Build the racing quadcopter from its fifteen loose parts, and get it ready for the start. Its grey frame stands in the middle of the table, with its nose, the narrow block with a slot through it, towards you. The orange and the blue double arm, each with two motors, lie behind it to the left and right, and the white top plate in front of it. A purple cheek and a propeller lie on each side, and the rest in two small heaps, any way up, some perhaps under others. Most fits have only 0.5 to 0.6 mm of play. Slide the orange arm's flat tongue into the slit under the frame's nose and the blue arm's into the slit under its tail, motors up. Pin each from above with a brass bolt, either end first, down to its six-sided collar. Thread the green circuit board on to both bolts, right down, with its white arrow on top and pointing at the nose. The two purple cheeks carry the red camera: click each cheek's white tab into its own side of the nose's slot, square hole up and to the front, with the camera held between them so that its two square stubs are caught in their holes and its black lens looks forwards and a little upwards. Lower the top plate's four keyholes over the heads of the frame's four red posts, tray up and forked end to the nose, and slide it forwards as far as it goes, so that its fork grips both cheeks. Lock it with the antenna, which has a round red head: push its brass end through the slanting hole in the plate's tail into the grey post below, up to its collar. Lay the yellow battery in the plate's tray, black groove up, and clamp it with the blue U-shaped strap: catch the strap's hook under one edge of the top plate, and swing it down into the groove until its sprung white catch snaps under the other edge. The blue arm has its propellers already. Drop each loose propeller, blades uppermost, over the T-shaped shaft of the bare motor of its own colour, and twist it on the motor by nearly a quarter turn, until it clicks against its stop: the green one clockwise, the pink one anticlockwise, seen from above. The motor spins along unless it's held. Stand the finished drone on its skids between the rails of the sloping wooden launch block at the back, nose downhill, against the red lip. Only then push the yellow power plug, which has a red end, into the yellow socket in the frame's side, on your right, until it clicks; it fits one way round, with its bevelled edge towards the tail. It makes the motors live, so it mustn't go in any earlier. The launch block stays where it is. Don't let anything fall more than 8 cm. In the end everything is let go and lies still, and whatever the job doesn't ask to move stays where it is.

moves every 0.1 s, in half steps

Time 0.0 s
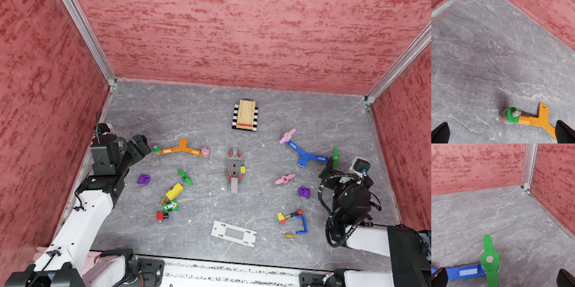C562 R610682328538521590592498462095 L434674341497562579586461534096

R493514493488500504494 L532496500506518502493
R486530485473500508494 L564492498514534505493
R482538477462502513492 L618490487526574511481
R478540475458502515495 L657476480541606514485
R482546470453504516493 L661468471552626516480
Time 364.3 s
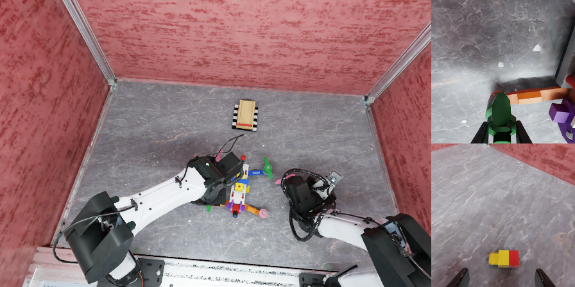C562 R597697317568540562568498427057 L498693300501600504600499495025

L494530484492500502490
L494530484492500502490
L494530484493500503490
L493530485493500503490
L493530485493500503490
L494530484492500502490
L494530484492500502490
L494530484492500502490
L493530485493500503490
L493530485493500503490
L493530485493500503490
L494530484492500502490
L494530484492500502490
L494530484492500502490
L492518487493500503490
L491508489
L492498490496500502490
L492488490496498502490
L504482488494496501490
L514476487494496501490
L519482486494498501490
L516494484492498502490
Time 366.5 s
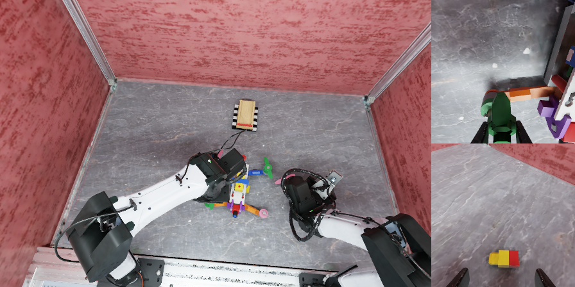C562 R597697317568540562568498427057 L500689301502600505600498496025

L512502479492500502490
L512502479492500502490
L515500481494500501490
L513498485
L506500485
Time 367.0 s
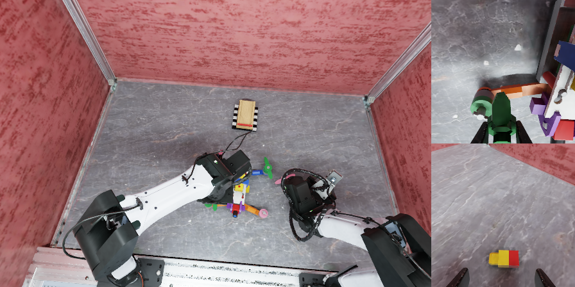C562 R597697317568540562568498427057 L503689300502600504600499495025

L500502486494498501490
L499502487
L499502487
L499502487
L501502488
L501500491
L500500493
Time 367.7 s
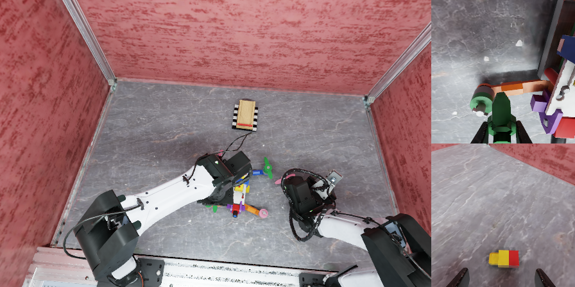C562 R597697317568540562568498427057 L503689299501600502600499496025

L499500497
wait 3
L492504502501496498490
L483508503501492498490
L476512503501490498490
L474512499501490498490
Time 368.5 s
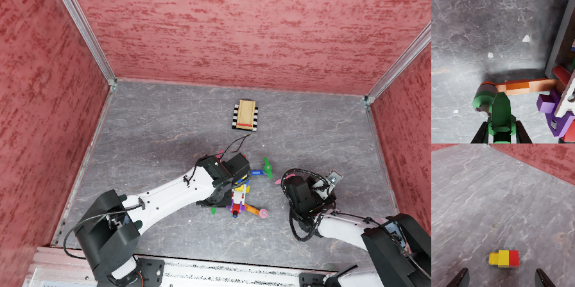C562 R597697317568540562568498427057 L501691297499600500600501498025

L478504504503490495490
L482496505505492493490
L481494504503492495490
L480498501502494497490
L478500500502494497490
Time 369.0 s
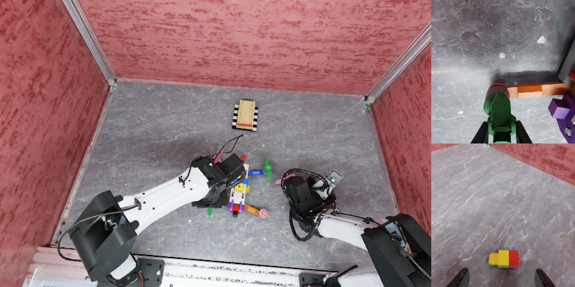C562 R597697317568540562568498427057 L498693297499600500600501501025

L483498500504496498490
L487498501
L489498502
L489498502
L489498502
L489496502
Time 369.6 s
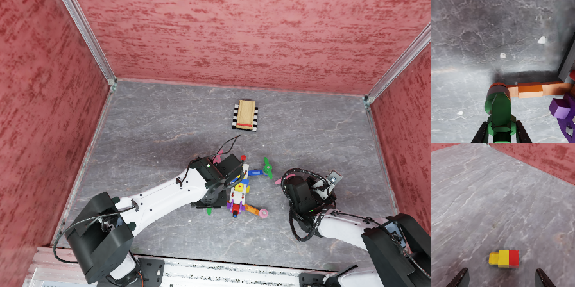C562 R597697317568540562568498427057 L498693297501600501600499502025

L492498502
L493498503
L496498502
L498498503
hold
